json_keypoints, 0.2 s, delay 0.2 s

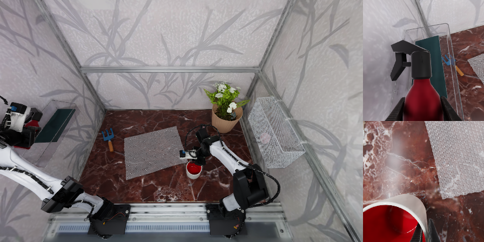R 239 -131 116, -2 45 -89, 100 7 1, 8. L 227 518 465, 79 22 -57, -1 -93 -37, 44. Camera -117 -71 939, 62 0 -78, 0 -100 0
{"right": {"points": [241.7, -185.0, 223.5, 224.8, -132.4, 116.1, 252.9, -130.5, 116.3]}, "left": {"points": [132.0, 491.7, 533.7, 226.3, 488.1, 453.0, 226.9, 547.7, 476.6]}}

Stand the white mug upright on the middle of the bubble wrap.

{"right": {"points": [242.3, -184.6, 217.9, 228.6, -133.2, 109.8, 248.5, -131.8, 109.8]}, "left": {"points": [132.5, 493.5, 533.6, 225.8, 512.4, 459.8, 225.6, 531.1, 467.0]}}
